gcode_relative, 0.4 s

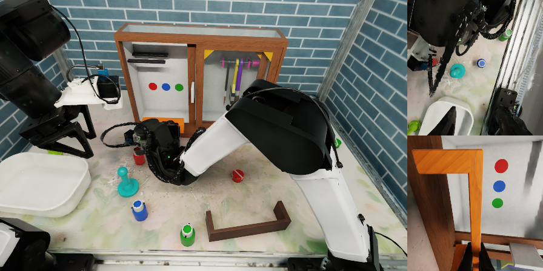R 373 81 112, 99 3 -17, 17 -1 99, 8. L 151 194 248, 4 -35 -93, -96 -29 6, 51. Camera -118 -12 522, 74 -2 -68, 1 -100 3

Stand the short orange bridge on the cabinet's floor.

T1 G91 G1 X-0.1 Y0.0 Z-0.6 A-0.2 B-0.1 C0.0 S0.0
T2 G91 G1 X-0.4 Y0.0 Z0.3 A-0.1 B0.0 C0.0 S51.5
